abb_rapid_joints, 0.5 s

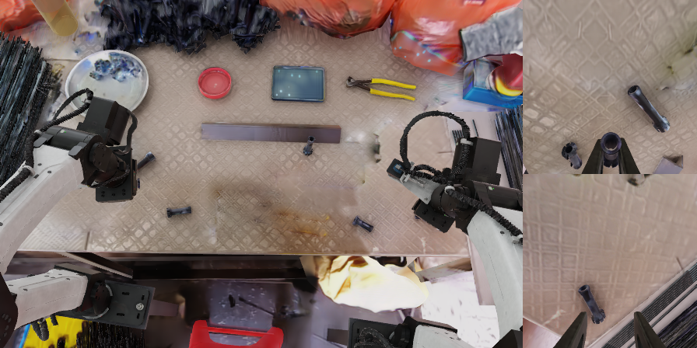R joints -3 77 49 -42 2 -67, 284 -323 79, 32 -5 -95, 85 -43 31, 41. L joints -5 77 47 -53 0 -109, 232 280 63, 12 -2 -99, 97 23 11, 14. Camera 8 -14 853, 34 4 -94, 14 -99 1
T_ROB_R: MoveAbsJ [-3.0,77.3,48.7,-42.4,1.7,-67.2], vmax, fine, tool0;
T_ROB_R: g_MoveTo 41.1;
T_ROB_L: MoveAbsJ [-5.5,77.0,47.3,-53.3,0.2,-108.7], vmax, fine, tool0;
T_ROB_L: g_MoveTo 13.7;

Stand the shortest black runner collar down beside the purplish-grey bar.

T_ROB_R: MoveAbsJ [1.6,90.9,58.8,-58.0,16.2,-77.2], vmax, fine, tool0;
T_ROB_R: g_MoveTo 42.1;
T_ROB_L: MoveAbsJ [-29.0,92.3,61.0,-58.5,-18.6,-115.8], vmax, fine, tool0;
T_ROB_L: g_MoveTo 0.0;
